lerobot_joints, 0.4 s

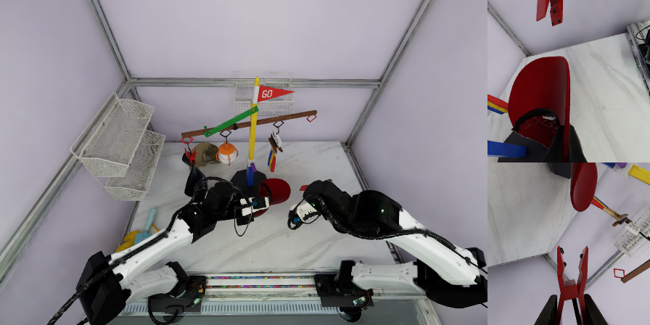R joints 61 64 83 -76 47 -76, 215 -167 332, 81 -3 -58, 50 55 67, 26. L joints -44 63 45 -7 24 34, 204 2 240, 30 -87 -38, -92 -15 -36, 4. Camera -130 74 885, 64 -2 -77, -1 -100 1
{"right_j1.pos": 61.3, "right_j2.pos": 64.0, "right_j3.pos": 82.6, "right_j4.pos": -75.8, "right_j5.pos": 47.1, "right_j6.pos": -75.6, "right_grip.pos": 28, "left_j1.pos": -44.5, "left_j2.pos": 63.1, "left_j3.pos": 44.8, "left_j4.pos": -6.6, "left_j5.pos": 23.6, "left_j6.pos": 33.9, "left_grip.pos": 5}

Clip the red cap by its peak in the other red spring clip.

{"right_j1.pos": 62.1, "right_j2.pos": 64.4, "right_j3.pos": 80.5, "right_j4.pos": -72.9, "right_j5.pos": 44.6, "right_j6.pos": -77.4, "right_grip.pos": 16, "left_j1.pos": -44.5, "left_j2.pos": 63.1, "left_j3.pos": 44.8, "left_j4.pos": -6.6, "left_j5.pos": 23.6, "left_j6.pos": 33.9, "left_grip.pos": 1}
